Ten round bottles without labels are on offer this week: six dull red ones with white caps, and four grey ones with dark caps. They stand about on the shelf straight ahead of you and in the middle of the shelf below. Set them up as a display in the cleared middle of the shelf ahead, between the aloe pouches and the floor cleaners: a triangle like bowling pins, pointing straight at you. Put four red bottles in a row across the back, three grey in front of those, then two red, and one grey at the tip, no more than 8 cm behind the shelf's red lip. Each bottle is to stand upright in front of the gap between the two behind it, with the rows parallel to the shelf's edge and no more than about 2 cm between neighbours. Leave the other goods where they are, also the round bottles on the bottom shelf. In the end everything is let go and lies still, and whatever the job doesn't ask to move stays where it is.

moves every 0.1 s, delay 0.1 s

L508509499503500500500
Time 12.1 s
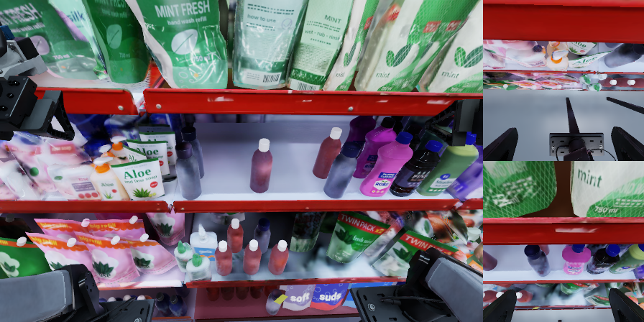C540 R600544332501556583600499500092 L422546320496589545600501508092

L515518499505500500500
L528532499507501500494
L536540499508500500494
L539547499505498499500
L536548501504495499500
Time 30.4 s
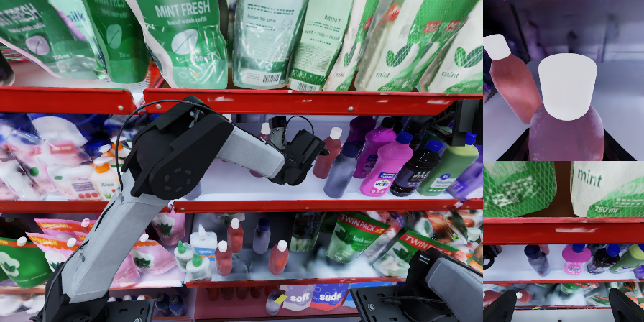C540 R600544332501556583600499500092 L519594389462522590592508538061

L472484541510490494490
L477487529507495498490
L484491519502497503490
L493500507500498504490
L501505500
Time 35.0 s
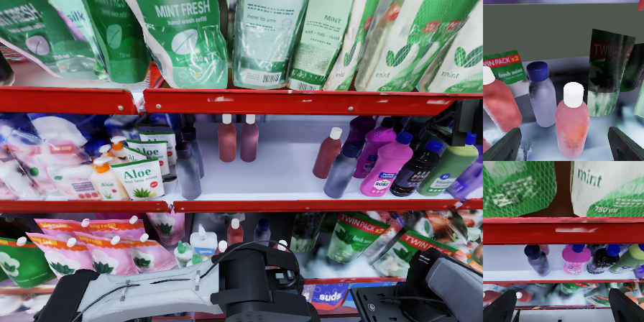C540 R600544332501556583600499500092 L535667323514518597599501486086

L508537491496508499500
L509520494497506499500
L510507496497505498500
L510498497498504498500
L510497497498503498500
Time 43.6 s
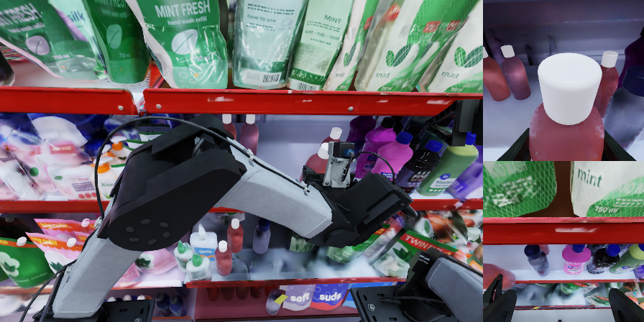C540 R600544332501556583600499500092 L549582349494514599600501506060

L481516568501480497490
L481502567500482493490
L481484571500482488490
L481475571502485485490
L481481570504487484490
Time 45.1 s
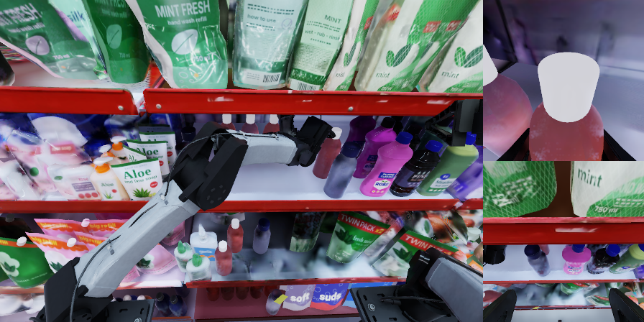C540 R600544332501556583600499500092 L529595402462522590592500538060

L503499502
L503499502
L503499502
L503499501
L502499500
hold
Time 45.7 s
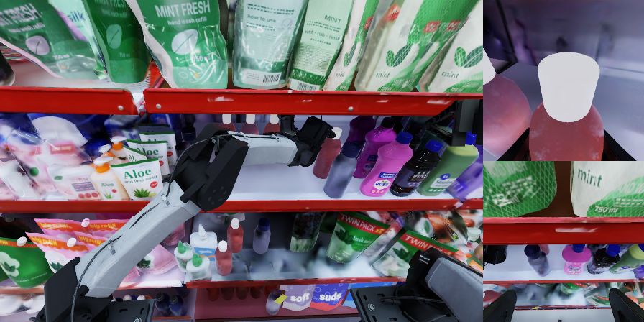C540 R600544332501556583600499500092 L530595403462521590592500539060

hold
L499498501
L497496501500500500490
L496496501
L493496501
L493497501
L493498500
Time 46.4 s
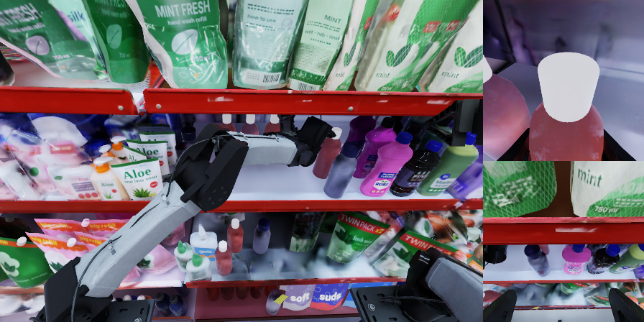C540 R600544332501556583600499500092 L530595403463521591592498538060

L493499500
L493500500
L493500500
L493500500
L493500500
L493500500
L493500500
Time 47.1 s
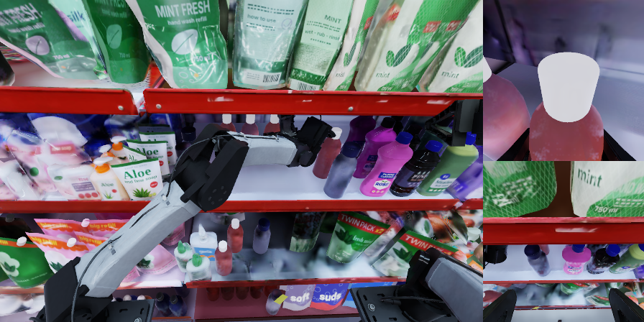C540 R600544332501556583600499500092 L530595403463520591592498538060

L493500500
L493500500
L495500500
L496500500
L497500500
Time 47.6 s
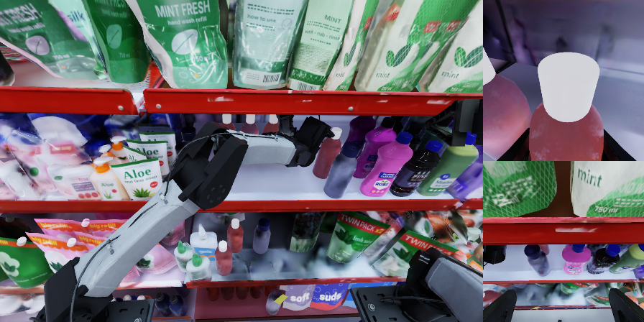C540 R600544332501556583600499500092 L529595403463521591592498538060

L497500500
L498500500
L498499500
L498499501
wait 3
L500499500500499500514
L501499499500499500511
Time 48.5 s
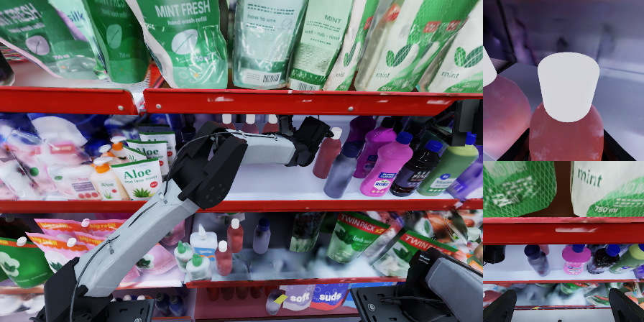C540 R600544332501556583600499500092 L528595403462521590592500539063

L504497494501500499506
L511494488503500497500
R498505501500501500500 L517494476503500497500
R496510503499503500500 L524492464503499497500
R493520504498506501494 L525485446505502495500
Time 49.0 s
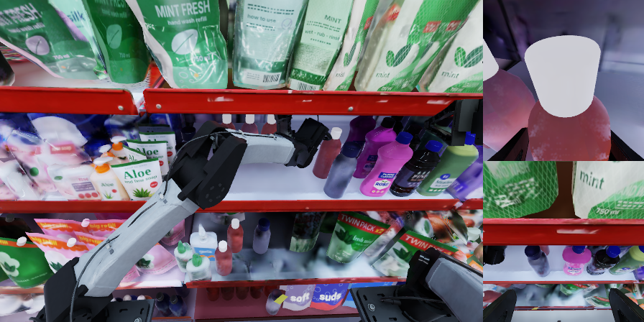C540 R599544333500555584600497502092 L527598400459524588591510540070

R495528504496511502494 L529476434508505491500
R499534504496516503500 L517472425505509489500
R504535505497521503500 L505467424503511487500
R507536504498523502500 L490468426499512486500
R508536504500525501500 L483474427496514486500
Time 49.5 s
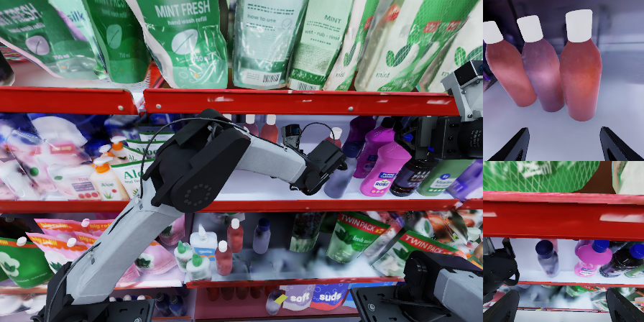C540 R590556336499557582600499501087 L526594373468526591595511531070

R508535504503526501500 L478481429492516486500
R506534504505527500500 L475485429489518487500
R504535504508528499500 L469482436487519487500
R501534506511529499500 L464477442485520488500
R497536510514530498500 L458474451484520491500
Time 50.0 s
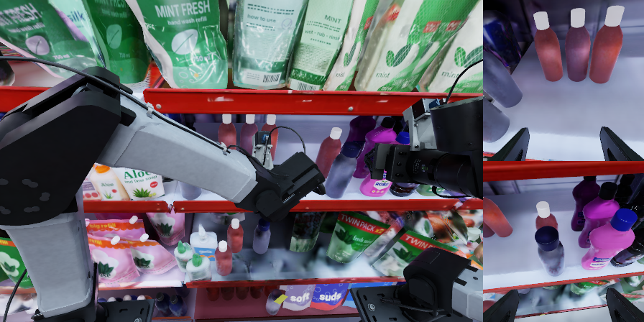C540 R583570337510556582599499488087 L507588349484539591599507514070

R492536513517530497500 L456473457484521493500
R491533514519528496500 L454473465485522495500
R491529513520525496500 L451473471486523497500
R493522511520520497500 L449473478487522498500
R494517509519516498500 L450473482488523500500
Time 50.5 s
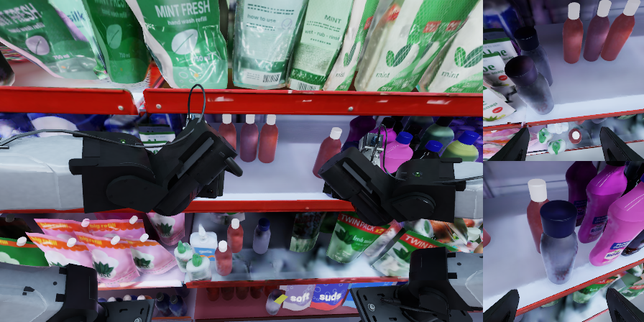C540 R572590343537543582592494461087 L475573333505557582600502493070

R497510507517512498500 L456475485489522500500
R497506506515509498500 L464475485490523500500
R498498504513506500500 L480469487495522497500
R499493503510504501500 L491466490499522495500
R499489503509502502500 L502470492501520495500
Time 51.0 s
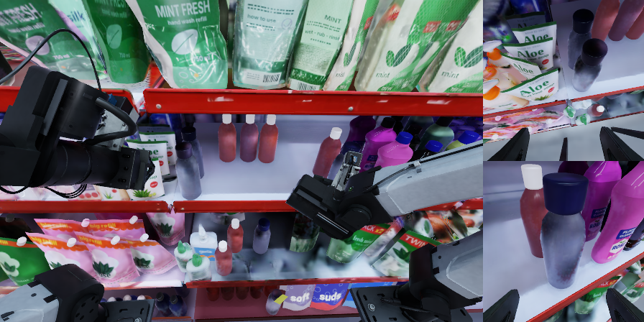C540 R570597344546534582588496452087 L448568327508569572599503487070

R499490503507501501500 L507471495503518495500
R499491502506501499500 L514475498504516495500
R501492500504501498500 L516477501505513495500
R501493500504501498500 L517479502506511496500
R499495501 L514480503505508496500
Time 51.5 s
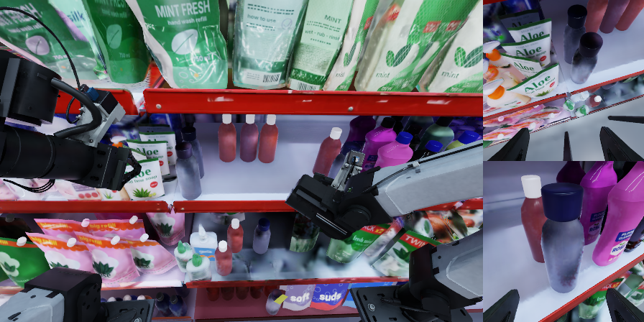C540 R570595345547531583587499451087 L446566325515571569597501477070

R499497501 L512480503505506496500
R498498501 L511480504505505496500
R498499501 L509485503504503497500
L507492503502502498500
L504496503
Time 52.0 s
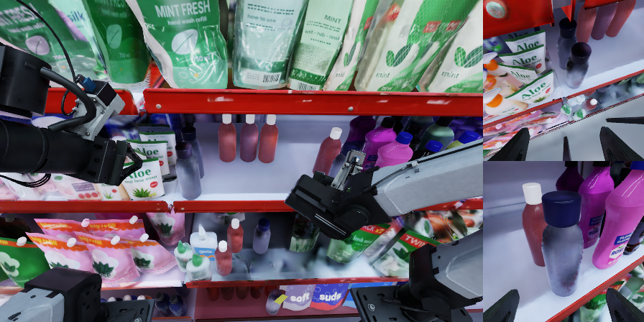C540 R570594345547528584587500451087 L449561325520568571596500472070

L503498502
L502499501
hold
hold
hold
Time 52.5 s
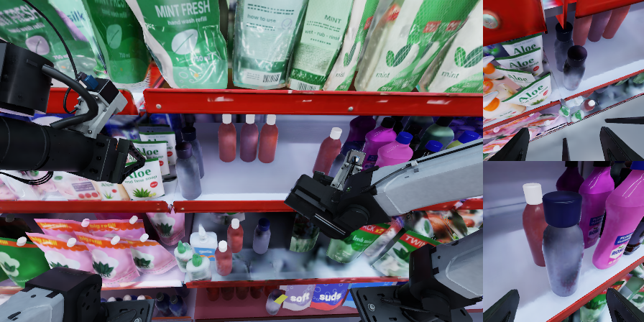C540 R570594345547528584587500451087 L450561325522567571596499471070

hold
hold
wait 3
R508501513
R515502526499501500500
R530506529493500491500
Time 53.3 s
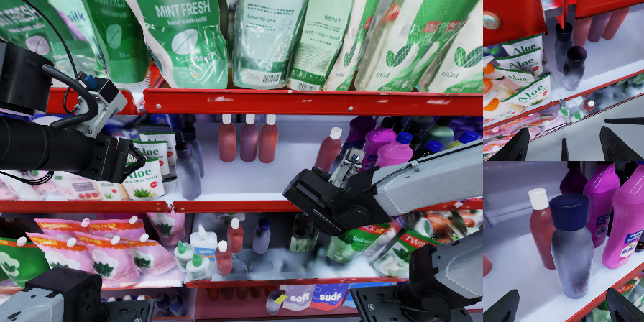C540 R568592351545527585585518450087 L450561325522567571596499471070

R534513528487498484500
R527516523486495483500
R520519518486494485500
R513520508487494487500
R508517501490495491500
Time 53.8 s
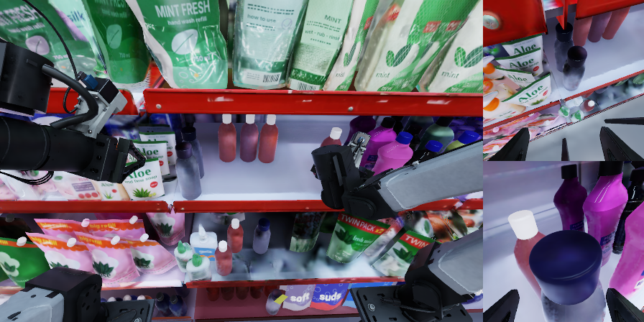C540 R576592362548526584585510448087 L450561325522567571596499471070

R506513497493496494500
R507511496494498496500
R508511495495499496484
R508510495496499497484
R506507496497500498492
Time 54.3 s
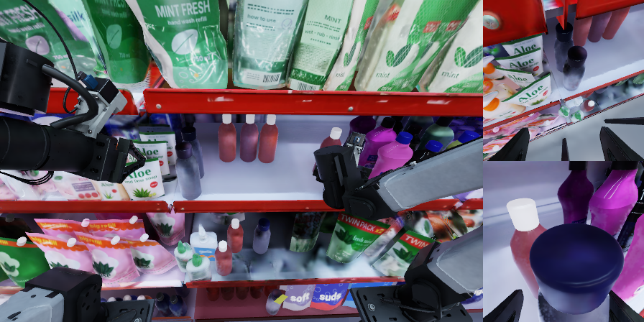C540 R577595362547528584587501451071 L450561325522567571596499471070

R502503499
R501501500
hold
hold
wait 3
R500500499501500500478
